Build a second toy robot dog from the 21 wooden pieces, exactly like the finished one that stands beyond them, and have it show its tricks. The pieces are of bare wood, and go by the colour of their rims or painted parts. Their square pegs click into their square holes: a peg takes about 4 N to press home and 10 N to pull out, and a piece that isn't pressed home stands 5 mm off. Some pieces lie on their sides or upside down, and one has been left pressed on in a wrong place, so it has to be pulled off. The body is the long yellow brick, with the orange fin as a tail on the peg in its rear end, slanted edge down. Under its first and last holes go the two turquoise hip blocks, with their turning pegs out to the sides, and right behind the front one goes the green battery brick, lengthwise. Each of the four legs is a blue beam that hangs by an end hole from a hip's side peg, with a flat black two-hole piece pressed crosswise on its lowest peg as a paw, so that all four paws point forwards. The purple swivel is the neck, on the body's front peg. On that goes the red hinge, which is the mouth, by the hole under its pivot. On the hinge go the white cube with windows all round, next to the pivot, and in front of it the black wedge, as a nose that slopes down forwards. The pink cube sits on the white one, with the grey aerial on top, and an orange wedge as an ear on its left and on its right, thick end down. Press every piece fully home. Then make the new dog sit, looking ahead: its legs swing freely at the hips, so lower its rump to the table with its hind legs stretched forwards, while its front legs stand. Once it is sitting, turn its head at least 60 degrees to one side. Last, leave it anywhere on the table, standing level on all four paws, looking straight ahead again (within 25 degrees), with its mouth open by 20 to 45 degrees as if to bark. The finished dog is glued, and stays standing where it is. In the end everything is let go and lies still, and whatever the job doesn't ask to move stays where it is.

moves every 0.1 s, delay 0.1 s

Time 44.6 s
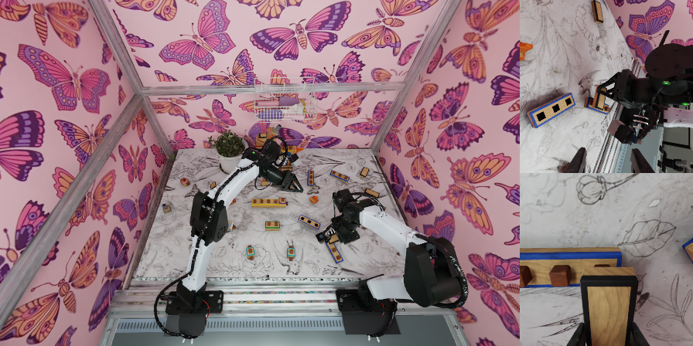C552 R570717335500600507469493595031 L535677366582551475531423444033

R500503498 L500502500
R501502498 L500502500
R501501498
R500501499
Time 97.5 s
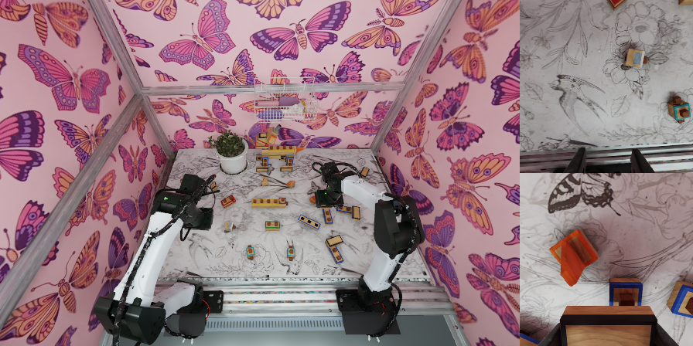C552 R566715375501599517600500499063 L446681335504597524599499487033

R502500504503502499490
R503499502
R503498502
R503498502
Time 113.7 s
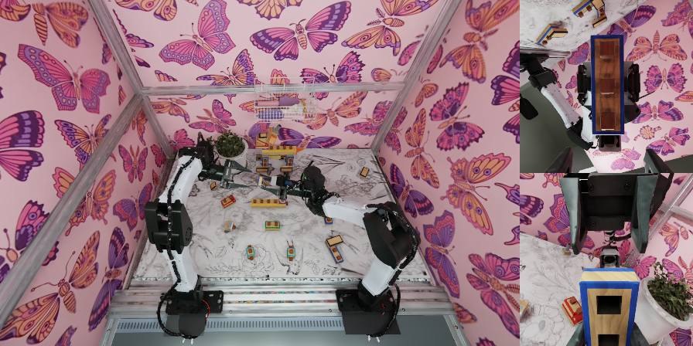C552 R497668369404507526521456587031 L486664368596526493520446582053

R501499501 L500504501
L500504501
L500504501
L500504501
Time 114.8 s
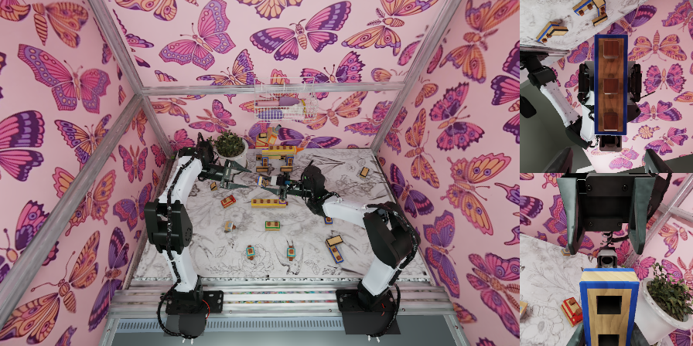C552 R497668369404507526521456587031 L486664368596526493520447583053

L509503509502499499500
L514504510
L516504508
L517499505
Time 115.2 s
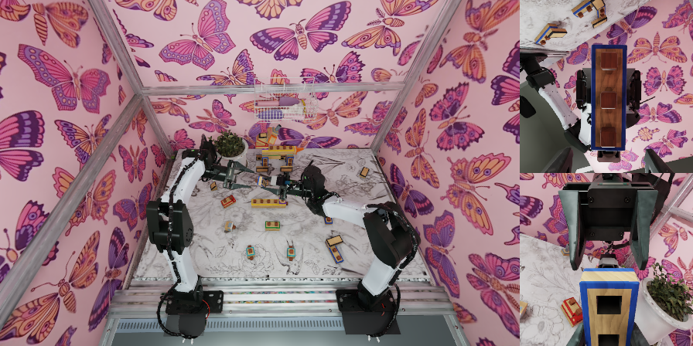C552 R497668369404507526521456587031 L488666369596526493520448583053

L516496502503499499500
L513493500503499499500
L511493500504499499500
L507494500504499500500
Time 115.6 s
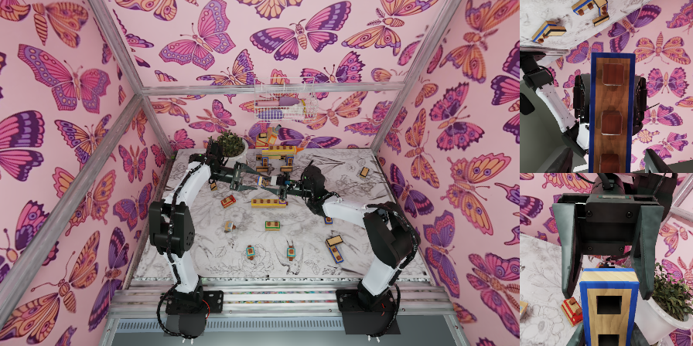C552 R497668369404507526521456587031 L494668369597525492520450584053

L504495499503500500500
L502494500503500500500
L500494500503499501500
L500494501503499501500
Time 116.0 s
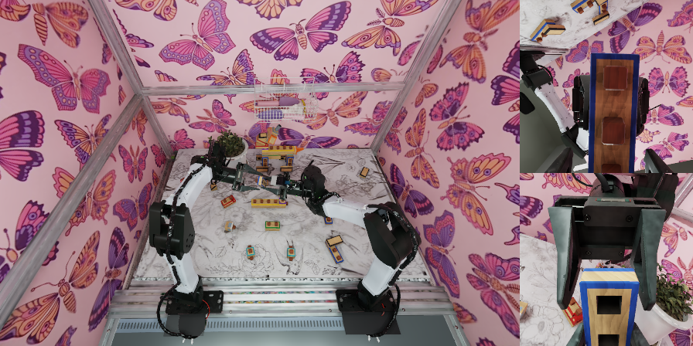C552 R498668369404507526521456587031 L496668368597524491520450584053

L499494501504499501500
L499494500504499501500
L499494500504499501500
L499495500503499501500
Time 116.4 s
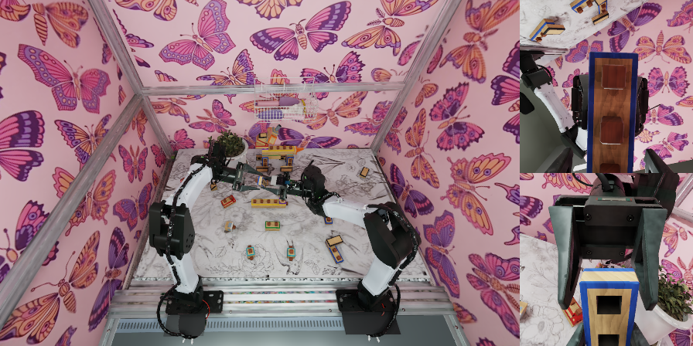C552 R498668369404507526521456587031 L496668368597524492520449584053

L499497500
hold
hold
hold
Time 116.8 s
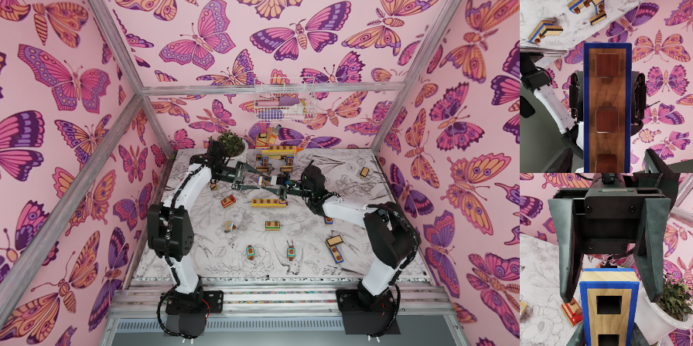C552 R498668369404507526521456587031 L496667368596525493520447583053

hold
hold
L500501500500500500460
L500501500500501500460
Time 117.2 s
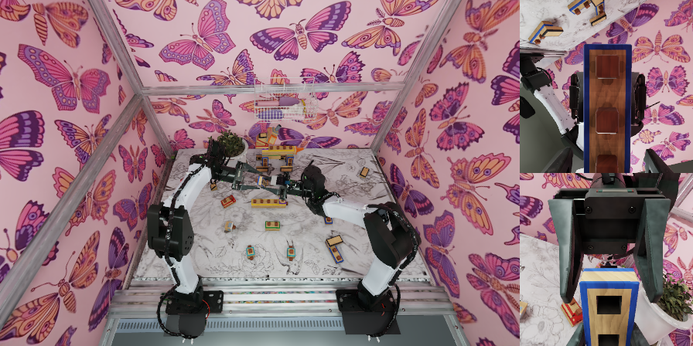C552 R498668369404507526521456587031 L496667368596526493520447583043

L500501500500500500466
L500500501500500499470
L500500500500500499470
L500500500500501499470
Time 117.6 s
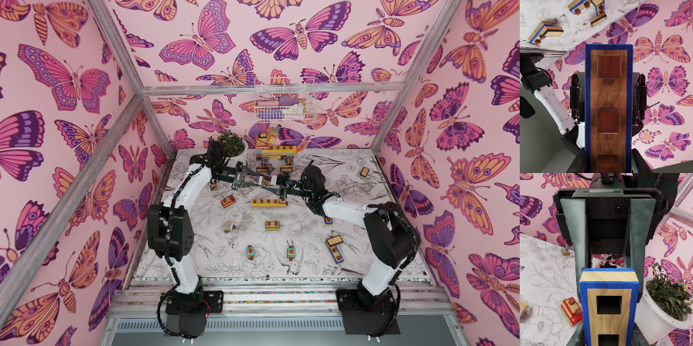C552 R498668369404507527521456587031 L496667368596526493520447583030

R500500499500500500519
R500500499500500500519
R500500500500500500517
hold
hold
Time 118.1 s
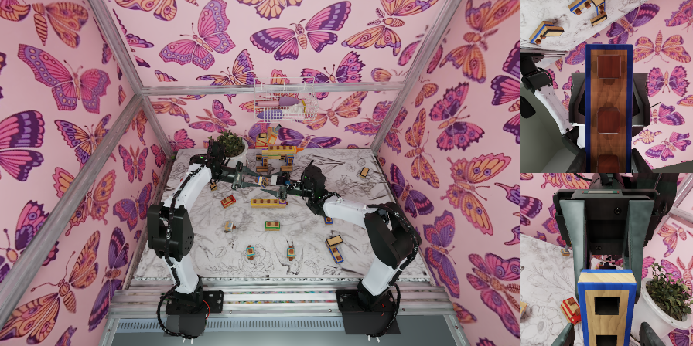C552 R498667369404507527521456587048 L496667368596526493520448583030

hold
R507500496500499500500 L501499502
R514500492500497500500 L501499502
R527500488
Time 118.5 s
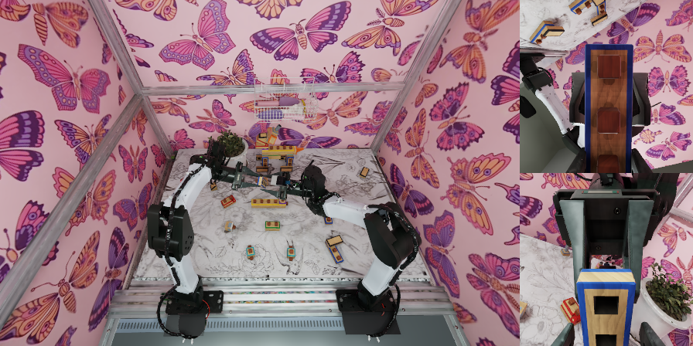C552 R498667369404507527521456587048 L496667368596525492520447583030

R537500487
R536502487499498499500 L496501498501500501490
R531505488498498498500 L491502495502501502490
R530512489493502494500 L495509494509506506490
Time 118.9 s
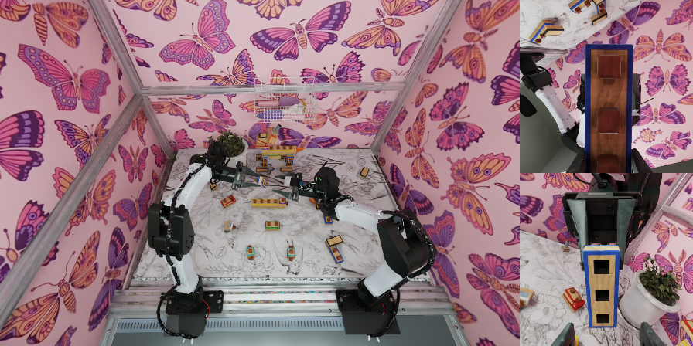C552 R510666367404506529523456587048 L496667368596525492521447582030

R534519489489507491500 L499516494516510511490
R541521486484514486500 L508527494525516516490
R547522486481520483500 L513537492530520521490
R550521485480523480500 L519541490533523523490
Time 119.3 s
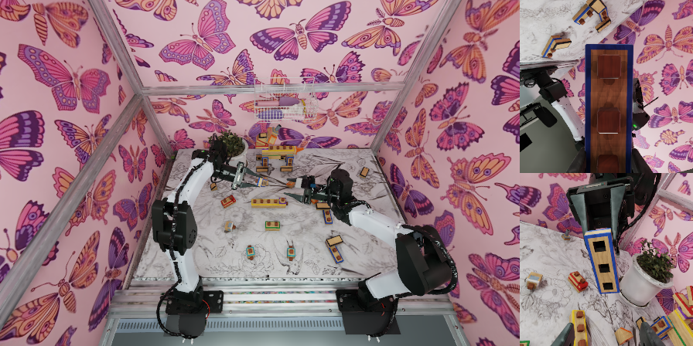C552 R521665363408515536528460587048 L497669368593533487532435569031

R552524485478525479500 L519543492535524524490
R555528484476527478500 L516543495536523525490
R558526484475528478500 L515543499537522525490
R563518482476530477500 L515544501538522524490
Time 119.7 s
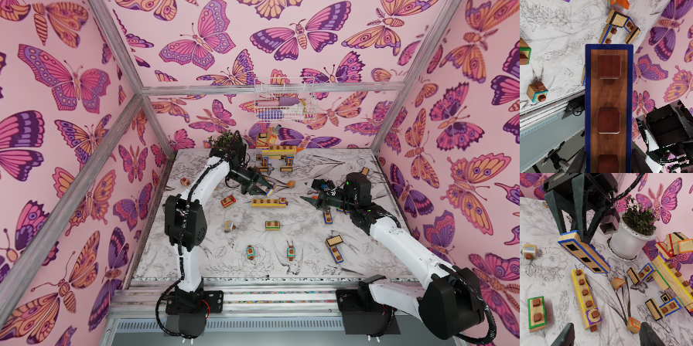C552 R536666359424536554544467584048 L506679365581555480559427535031

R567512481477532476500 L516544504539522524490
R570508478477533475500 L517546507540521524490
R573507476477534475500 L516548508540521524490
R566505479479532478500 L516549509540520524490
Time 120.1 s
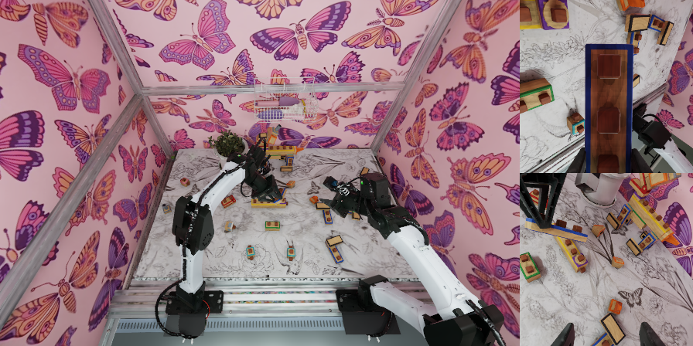C552 R554664355453558566562468572048 L514688362564575484575435493031

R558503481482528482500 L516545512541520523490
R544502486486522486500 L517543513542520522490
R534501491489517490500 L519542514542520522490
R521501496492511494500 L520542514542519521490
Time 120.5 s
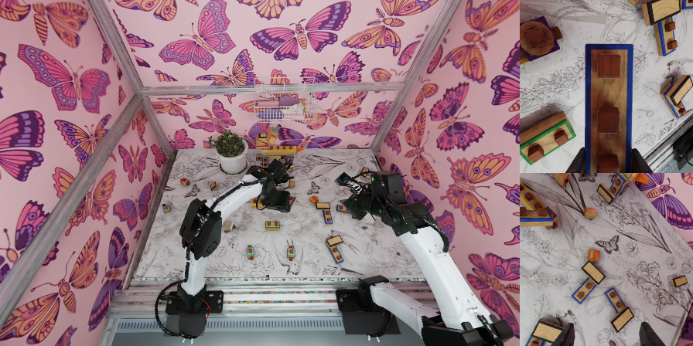C552 R569661351482572567573465558048 L523702358546589498579459455031

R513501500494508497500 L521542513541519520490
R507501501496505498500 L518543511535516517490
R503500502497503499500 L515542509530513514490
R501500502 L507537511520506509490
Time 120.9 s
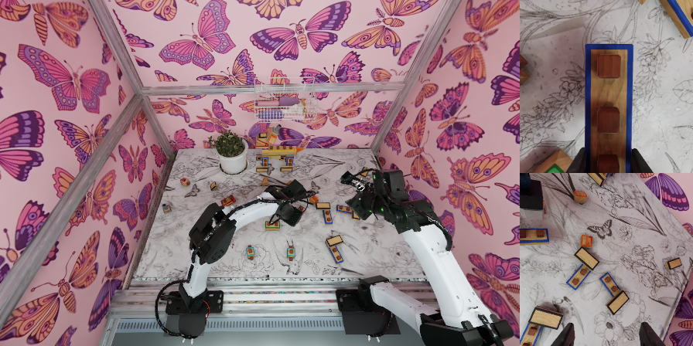C552 R573661351489575565576464555048 L531713354534593515570486430031

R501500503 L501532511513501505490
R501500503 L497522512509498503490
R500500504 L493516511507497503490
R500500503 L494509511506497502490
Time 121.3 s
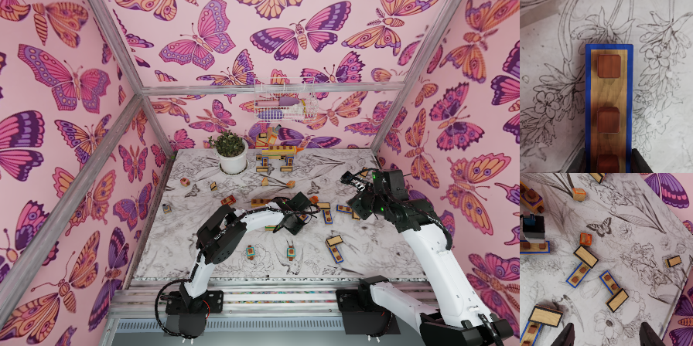C552 R573661351490576564576464554048 L533725352529593521564497423031

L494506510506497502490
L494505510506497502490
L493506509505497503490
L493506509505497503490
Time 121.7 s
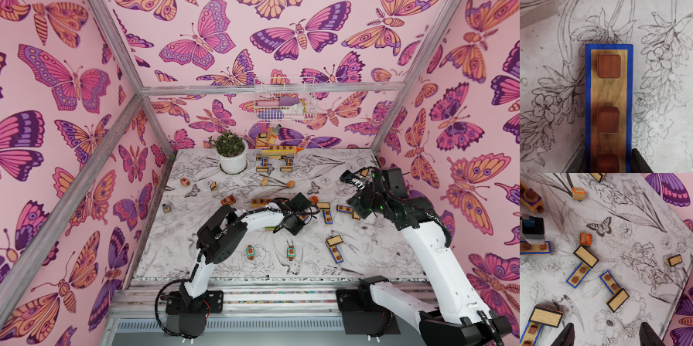C552 R573661351490576564576465554048 L534725353529593522564498423031

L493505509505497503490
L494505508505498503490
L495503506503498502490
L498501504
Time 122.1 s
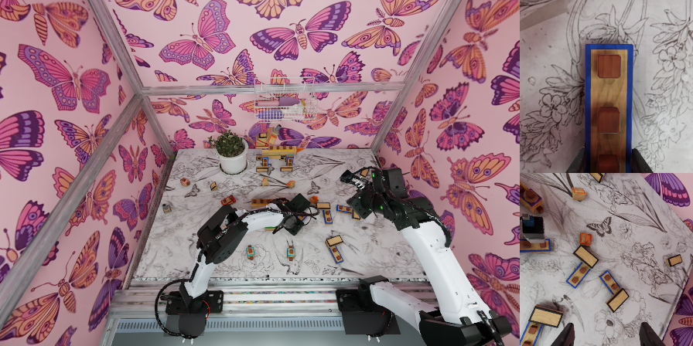C552 R573661351490576564576465554048 L532727354527593525565501424031

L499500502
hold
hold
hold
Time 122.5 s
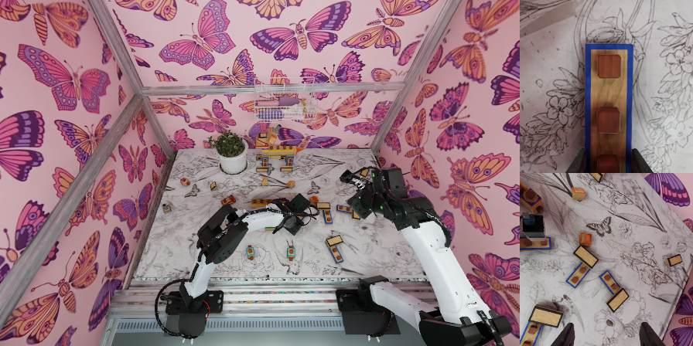C552 R573661351490576564577465554048 L532727355526593527566503425031

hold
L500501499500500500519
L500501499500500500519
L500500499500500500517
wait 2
